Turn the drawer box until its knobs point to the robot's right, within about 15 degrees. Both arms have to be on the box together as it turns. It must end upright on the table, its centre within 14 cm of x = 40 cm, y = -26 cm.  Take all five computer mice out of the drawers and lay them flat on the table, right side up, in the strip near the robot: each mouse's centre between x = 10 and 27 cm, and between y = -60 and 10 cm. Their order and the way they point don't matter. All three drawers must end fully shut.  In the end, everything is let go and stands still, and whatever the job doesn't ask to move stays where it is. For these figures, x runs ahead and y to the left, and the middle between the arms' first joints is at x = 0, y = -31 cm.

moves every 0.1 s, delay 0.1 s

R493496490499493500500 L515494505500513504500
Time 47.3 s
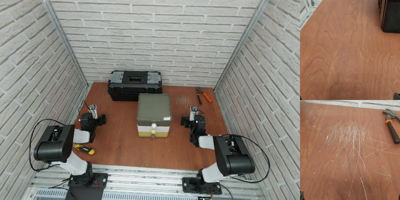C550 R572693380505542590600493498092 L408699383486542590599506513092

R486492481498486500500 L530489510500526508500
R480488472497481500500 L543483515501538512500
R476485469497477500500 L550474519503544513500
R473490467495475500500 L553469520505548514500
R472496465493474500500 L554471517504549514500
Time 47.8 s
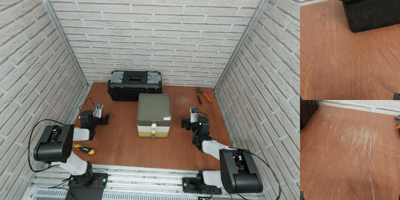C550 R567687374491542590599493513092 L419697387511544589597515481092

R471500464492474500500 L555475513503550514500
R471500462492473500500 L555479510502550514500
R470499463492473500500 L556485507500550514500
R469497463492473500500 L556490504498550514500
R467493466493473500500 L557491500497550514500
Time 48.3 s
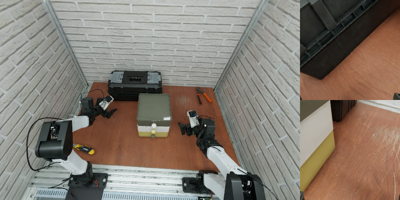C550 R558684362466547582591495541092 L437685396550544574568533434092

R466487469495474500500 L555491498497550514500
R467484472496475501500 L554492495496550513500
R467485472496476501500 L552494492495550513500
R469487477496479501500 L550495488494549512500
R471488482497482501500 L548494484493549512500
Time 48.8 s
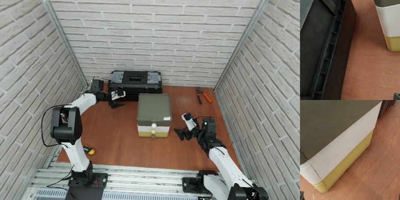C550 R547681353446552566577499564092 L458678404573556539513544411092

R474488486498485501500 L544494481492546511500
R476488489499486501500 L539495477491542511500
R483490492499490501500 L523501469489529507500
R489491495500493501500 L508506463486518504500
R494492497500495501500 L498509462484509503500
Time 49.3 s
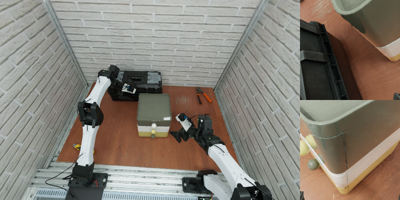C550 R539679350437553556567501575092 L475673410575565508466550420092

R494492498501496502500 L496505475488504501500
R495492498501496502500 L497504483491502500500
R495491498502497502500 L497503488493501500500
R495492499502497501500 L498503490494501500500
R495492499502497501500 L498502492495501499500
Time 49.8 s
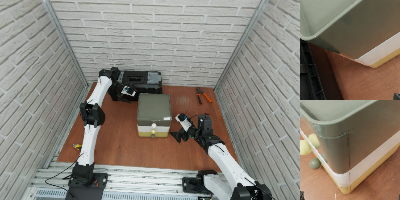C550 R538679349436554555566502575092 L475674402573568496458541419092

R496492499502497501500 L498502493495501499500
R496492499502497501500 L499502494496500499500
R496492499502497501500 L499502494496500499500
R496492499502497501500 L498502493495500499500
R496492499502497501500 L499493496
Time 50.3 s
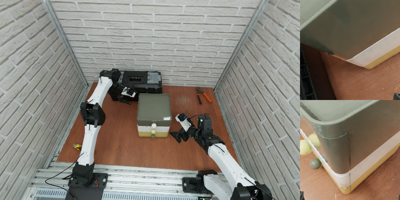C550 R538679349436554554565502576092 L475677401572569493457537418092

R496492499501497501500 L499491496
R497493499 L499494496
R498496499 L499499494497500499500
R498500498 L499499494497500499500
R499500499 L499499494497500499500
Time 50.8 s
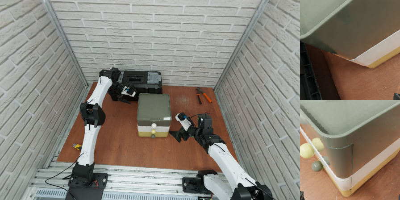C550 R538677350434552554564501577092 L475675401573568495457539419092

L499492495
L499490495
L499490495
L499490495
L499488495
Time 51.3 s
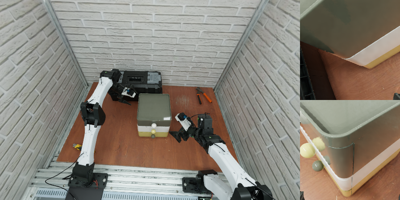C550 R537677349434553554563501577092 L475678401572569494457537418092

L499488495
L499488495
R489500507 L515488490499503497500
R478499515 L531488486498505496500
R474498521 L537488487497504496500
R479496525502504501500 L541492487496503497500
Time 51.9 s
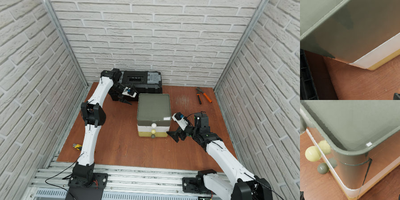C550 R532678350431554549559503580092 L478676401573568494456540420092

R487494524504506501500 L532498486493502496500
R491493522504505501500 L523501485491501496500
R493489518505504502500 L515499484492501495500
R493485516506502503500 L511495482494500494500
R490482512508500504500 L516480477495502491500
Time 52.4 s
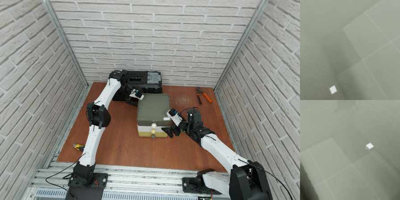C550 R526678356432554549560503580092 L489679395572568487452534419092

R488478510510497505500 L524465474497505487500
R488478508510497505500 L523463481499505488500
R489479507509497505500 L521469482498504488500
R489479507509497505500 L521469482498504488500
R489479507509497505500 L521469483498504488500
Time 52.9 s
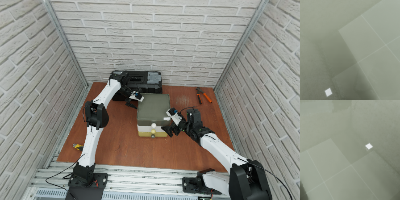C550 R526678357432553550561503579092 L489680393572568485452533418092

R489479507509497505500 L521470482497504488500
R489479507509497505500 L521469482497504488500
R489479507510497505500 L521470482497504488500
R489479507510496505500 L521470482497504488500
R490479510510494504500 L518470477494503487500
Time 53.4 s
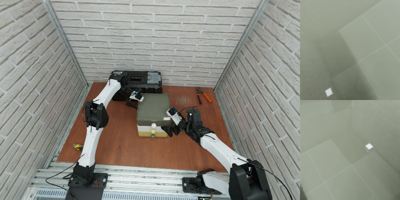C550 R526678357432553550561504579092 L489680393572568485452533418092

R491479513510492504500 L515470471491502486500
R491480514510488504500 L512471467488500484500
R491482512510485504500 L509472466486498484500
R491484512509483504500 L508473466484497484500
R492486512508483504500 L508474466483496484500
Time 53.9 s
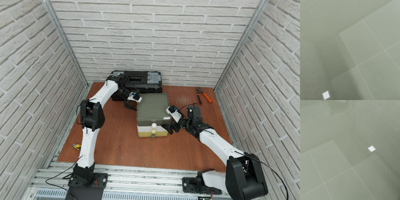C550 R526677360429552547557503582092 L487679390575564485456531416092

R492487513507482503500 L508474465482494484500
R492488513507482503500 L507474462480492484500
R492489513506481504500 L507475460480490485500
R492490513506481504500 L508475459480489485500
R492490514505481504494 L509475458481487485500
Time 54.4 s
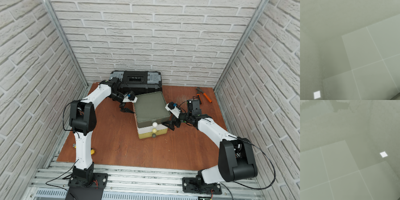C550 R523677365419551530537504593092 L480679385581558492475523406093

R492491515504481504494 L510476457481485485500
R492492516503482504492 L512476457483483485500
R491492516503482504494 L514476458485483486500
R490493516506483504493 L518475459487483486500
R489493515508485504495 L520475460489483486500
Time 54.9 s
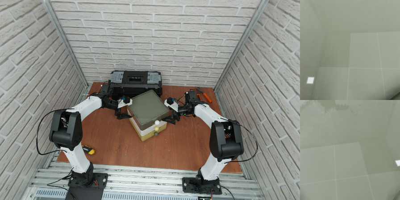C550 R521676371414549511516505599085 L473679377583555513508512401093

R487493514509485505494 L523474462492483486500
R485495513509484505500 L525474464494483486500
R482496513508483505500 L527473468497483486500
R480498510507482505500 L529471471499484486500
R478499506506483505500 L530470475501485486500
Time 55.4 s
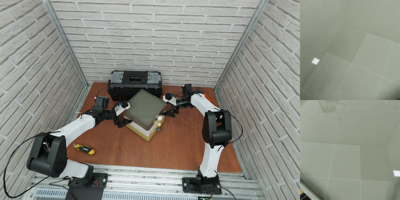C550 R519675381413548502499493600080 L470678367573555540546504411093

R476500502504483504500 L530469478503487486500
R474501498502483504500 L530468482505489486500
R473503496500484504500 L530467485506490486500
R474504492497486504500 L530467487507492487500
R474505488494487503500 L529466489508494487500
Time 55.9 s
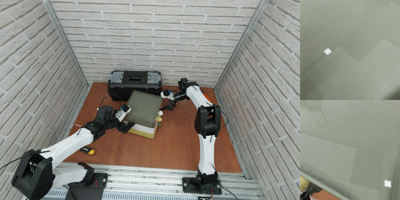C550 R515673389413548495483480596080 L471677361559555559571501429093

R477506484492490503500 L527466493508500487500
R480506481491493503500 L526466496509504487500
R483506479490495502500 L525466497509508488500
R484506480489495502500 L525466497510509488500
R484506480489496502500 L525467498510509489500
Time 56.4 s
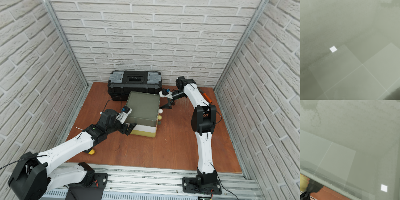C550 R513673391413548491477476594080 L472677359552555565578500437093

R484506480489496502500 L525467498510509489500
R484506481489496502500 L525467498510510489500
R485506481489496502500 L524467498510510489500
R485506481489496502500 L524467498510510489500
R502512496492502498500 L499481493505511493500
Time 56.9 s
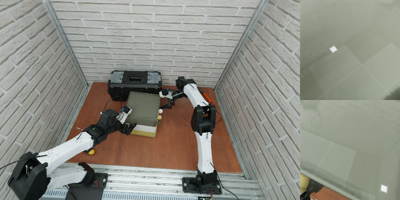C550 R513673391413548491476475594080 L472677359552555565578500438093

R519518512495507495500 L474496489500512498500
R529518510495507495500 L475471487500512498500
R539517507494506495500 L483451486499510500500
R539523496491507496500 L503435487494509504500
R535529486489507498500 L507429491489506507500
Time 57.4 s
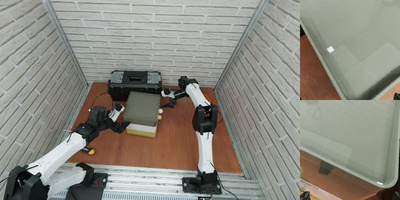C550 R516673394413549495479473594080 L463672358556554563576498435093

R524538474486508501500 L516454502483499512490
R516531472490510504500 L523483510477493516490
R510523473493512506500 L527519517475489518460
R509518478494514508500 L523534522477485518460
R507520481494515509493 L508536514486487513464
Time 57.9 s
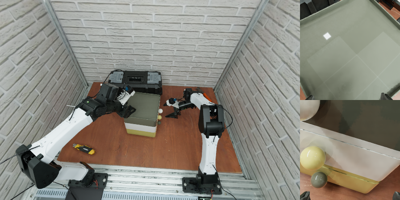C550 R525690384412547498490487599080 L476652364549571551575497433057

R508523482493516510493 L498528506493490508484
R507525481492516510488 L492518500499494503493
R506523482492516510491 L494516500501496501500
R506522484493516510483 L497514502502498499500
R506521484493516510486 L498520501
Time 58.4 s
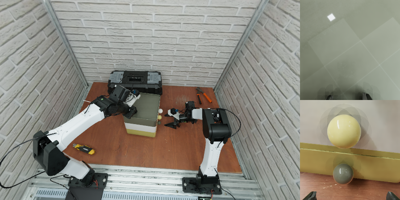C550 R526703373408538509508496600065 L478662366539578548579498439031

R506510492496512508492 L498520500
R505499500499508505500 L496520498496498503500
R505493506500505503500 L495520496495498504500
R505496501498504502500 L494520495494498505500
R505499497496503501500 L494520494494499505500
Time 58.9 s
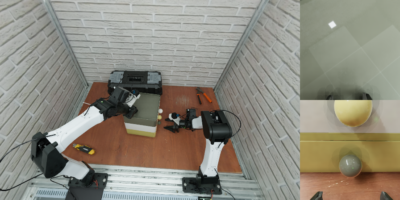C550 R527707371407532518518498598055 L479662368541575552580499439031

R505500495495503501500 L493520494493499505500
R506502493495502501500 L493520494493499505500
R506502492495502501500 L494520494493499505500
R506503492494502500500 L494520494493499505500
R506503492494502500500 L494520494493499505500
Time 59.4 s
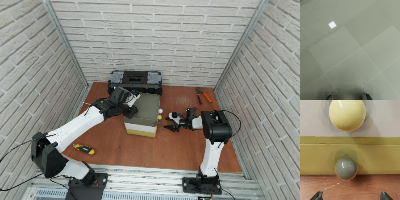C550 R527706372407531519519497598055 L479662368541574553580499439031

R506503491494502500500 L494520494493499505500
R506503492494502500500 L494520494493499505500
R506503492494502500500 L494520494493499505500
R506503492494502500500 L494520494493499505500
R506503491494502500500 L494520494493499505500
R505503492494502500500 L494520494493499505500
R504503492495502500500 L494520494493499505500
R503502492495501500500 L494520494493499505500
R503502492495501500500 L494520494493499505500
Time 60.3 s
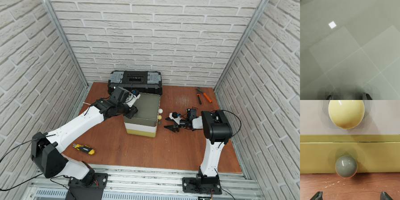C550 R527706372407531519520498598055 L479662368541574553580499439031

R503501493496501500500 L494520494493499505500
R503501493496501500500 L494520494493499505500
R503501494496501500500 L494520494493499505500
R503501493496501500500 L494520494493499505500
R503501494496501500500 L494520494493499505500
R503501494497501500500 L494520494493499505500
R493503495497502499500 L494520494493499505500
R482505496498503498500 L494520494493499505500
R475510498497504498500 L494520494494499505500
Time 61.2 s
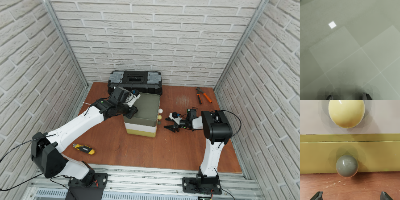C550 R526707372407531519520499598055 L479662368541574553580499439031

R471515499496504497500 L494520494494499505500
R479513506496505498495 L494520494494499505500
R486513509496506498495 L494520494493499505500
R489509512497506498492 L494520494493499505500
R488504514499506498494 L494520493493499505500
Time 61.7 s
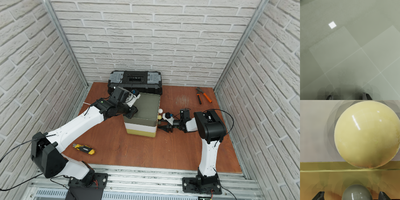C550 R516707372407531518519500598051 L479662368541574553580499440031

R492504512499505498472 L494520493493499505500
R495505509499505498474 L494520493493499505500
R495504508500504498486 L494520493493500505500
R496504507501503498494 L494520493493500505500
R496504507501503498493 L495520493493500505500
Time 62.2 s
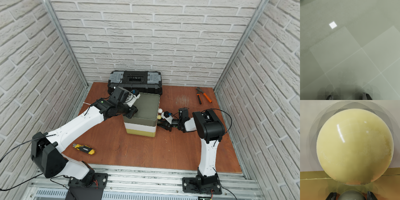C550 R514707373407531519521501598029 L479662368541574553580499440031

R496505507500503498493 L495520493493500505500
R496505507500503498490 L495520493493500505500
R496504507500503498504 L495520493493500505500
R496505507500503498500 L495520493493500505500
R496505507500503498490 L495520493493500505500
R496504507500503498490 L495520493493500505500
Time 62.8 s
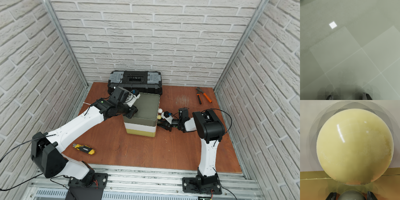C550 R514707373407531519521501598029 L479662368541574553580499440031

R496504507501503498504 L495520493493500505500
R496505507500503498500 L495520493493500505500
R496505507500503498490 L495520493493500505500
R513504494498499499490 L495520493493500505500
R531504481496494499504 L495520493493500505500
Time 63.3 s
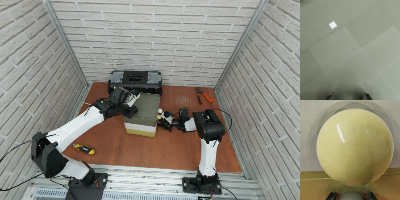C550 R514707373407531519521501598029 L479662368541574553580499440031

R549506476495495495500 L495520493493500505500
R559507470494495492490 L495520492493500505500
R561509469493496489490 L494520492493500505500
R562510468492496487504 L494520492493500505500
R559508471493496487500 L494520493493500505500
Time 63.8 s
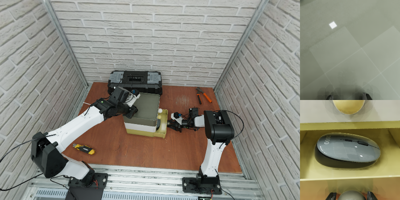C550 R533707371409536518520501598029 L479662368541574553580499440031

R557506475494496488490 L495520492493500505500
R549505483495498492490 L495520492493500505500
R543504492497500495504 L494520492493500505500
R525503495498500498500 L494520493493500505500
R512501497498500499490 L494520492493500505500
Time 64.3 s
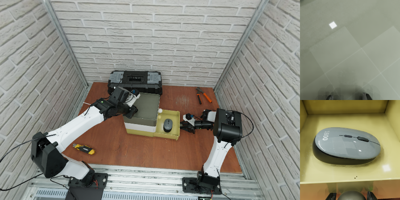C550 R553708368412545518520500598029 L479662368541574553580499440031

R505502498 L494520492493500505500
R504502497498501500504 L494520492493500505500
R504502497 L494520492493500505500
R505502497498501500490 L494520492493500505500
R504502497 L494520492493500505500
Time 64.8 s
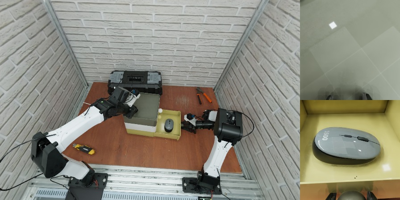C550 R554708368413545518520500598029 L479662368541574553580499440031

R504502497498501500504 L494520492493500505500
R504502497 L494520492493500505500
R504502497498501500490 L494520492493500505500
R504502497 L494520492493500505500
R504502497498501500504 L494520492493500505500
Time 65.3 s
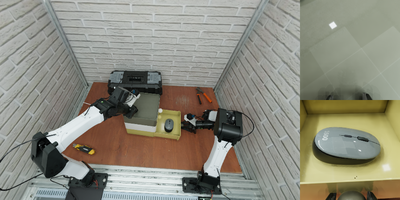C550 R554708368413545518520500598029 L479662368541574553580499440031

R504502497 L494520492493500505500
R504502497498501500490 L494520492493500505500
R504501497498501500519 L494520492493500505500
R504502497498500500520 L494520492493500505500
R503502497498500500515 L494520492493500505500
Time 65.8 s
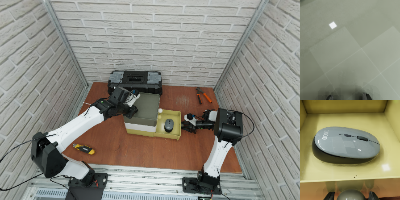C550 R556708368413545519521499598039 L479662368541574553580499440031

R496502495497499500500 L494520492493500505500
R494503493495498500500 L494520492493500505500
R493503493495498500500 L494520492493500505500
R499485493487511499500 L494520492493500505500
R505468492479524497500 L494519492493500505500
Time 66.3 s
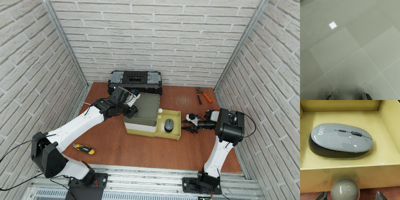C550 R558707369413545521523497597046 L479662368541574553580499440031

R500459491474536495500 L494520492493500505500
R495458496473542493500 L494520492493500505500
R484472498470546493515 L494520492493500505500
R475484500468549494515 L494520492493500505500
R471491499468553494528 L494520492493500505500
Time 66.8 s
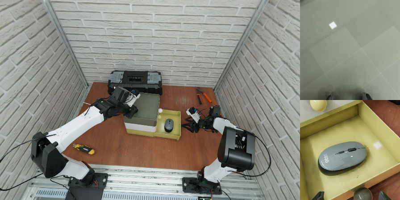C550 R556691364429558539558517580056 L479662368541574553580499440031

R473492500470557493521 L494520492493500505500
R475495501472560493515 L494520492493500505500
R479500501473562493505 L494520492493500505500
R484509502474563492500 L494520492493500505500
R487513502476562492500 L494520492493500505500
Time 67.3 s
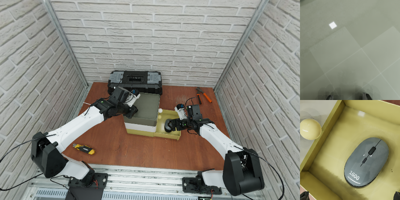C550 R539689360458580544590531530082 L479662368541574553580499440031

R499515503483548493500 L494520492493500505500
R509511502491534495500 L494520492493500505500
R513503502498521496500 L494520492493500505500
R509497505502513498500 L494520492493500505500
R504496506503508498500 L494520492493500505500
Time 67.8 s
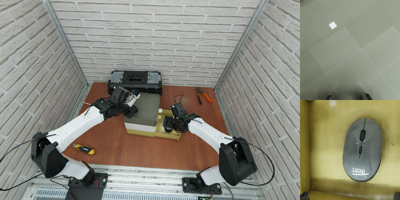C550 R536694358480590539595527486082 L479662368541574553580499440031

R502495506504506499500 L494520492493500505500
R501495506504504499500 L494520492493500505500
R500495506504504499500 L494520492493500505500
R500495506504503498500 L494520492493500505500
R500495506504503498500 L494520492493500505500
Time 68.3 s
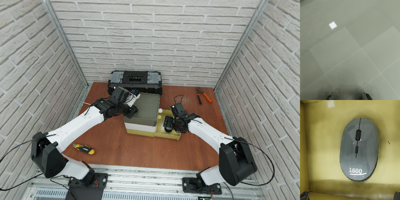C550 R537694358482591539595526482082 L479662368541574553580499440031

R500495506504503498500 L494520492493500505500
R500494506504503499500 L494520492493500505500
R500494506504503499500 L494520492493500505500
R500494507504503499500 L494520492493500505500
R500494506504503499500 L494520492493500505500
R499494506504503499500 L494520492493500505500
R499494506504503499500 L494520492493500505500
R499494507505503499500 L494520492493500505500
R499494507505503499500 L494520492493500505500
R500494507505503499500 L494520492493500505500
R500494507505503499500 L494520492493500505500
R500494507505503499500 L494520492493500505500
R499494507505503499500 L494519492493500505500
R499494507505503499500 L494520492493500505500
R499494507504502499500 L494520492493500505500
R500494506504502499500 L494520492493500505500
R499494506504502500500 L494520492493500505500
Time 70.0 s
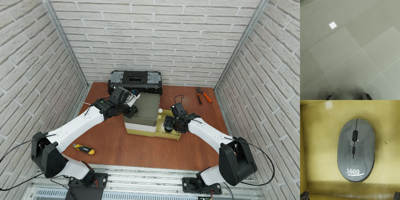C550 R538694358484591539595525481082 L479662368541574553580499440031

R500505512499502497500 L494520492493500505500
R501515519493503494500 L494520492493500505500
R500526522490503492500 L494519492493500505500
R502534520489502492500 L494520492493500505500
R502535513493501494500 L494520492493500505500
R501534511497500496500 L494520492493500505500
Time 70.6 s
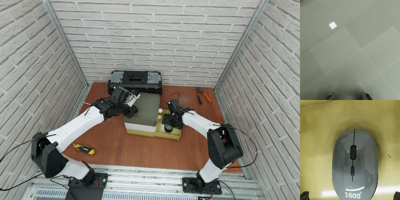C550 R537702364489595529595518476082 L479662368541574553580499440031

R498527509 L494520492493500505500
R497522510503499498500 L494520492493500505500
R498523506503499498494 L494520492493500505500
R500525502502499498494 L494520492493500505500
R501524500501499498493 L494520492493500505500
